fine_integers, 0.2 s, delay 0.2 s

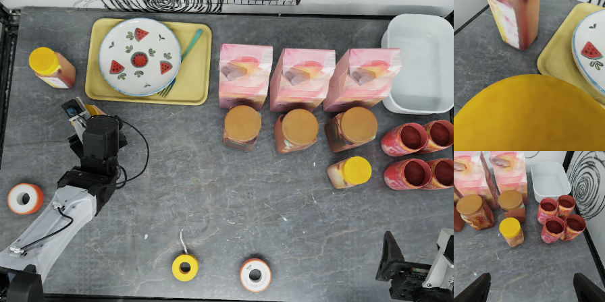R 222 -327 246, 78 -8 -62, -10 -99 -1, 89. L 457 303 49, 64 40 -65, 52 -85 -1, 55. Camera 277 3 865, 15 -1 -99, 2 -100 1
22230,-32700,24586,27872,-1478,13522,8872,45663,30301,4931,-25658,-7132,-11676,5494

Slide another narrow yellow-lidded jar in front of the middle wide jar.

22233,-32700,24565,27887,-1497,13503,9000,43258,24898,4354,-26461,-6219,-11433,5140
